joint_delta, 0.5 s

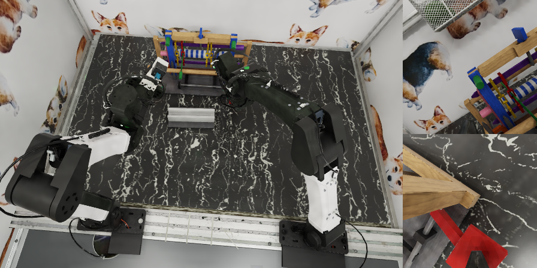R joints 39 129 107 -52 21 89, 439 -65 68, 41 -14 -90, -78 -57 -26, 0. L joints -16 88 33 59 -4 32, 432 205 232, 98 -18 5, -12 -83 -54, 0. Camera -33 35 801, 40 3 -92, 8 -100 1

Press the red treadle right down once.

R498499542469490486500
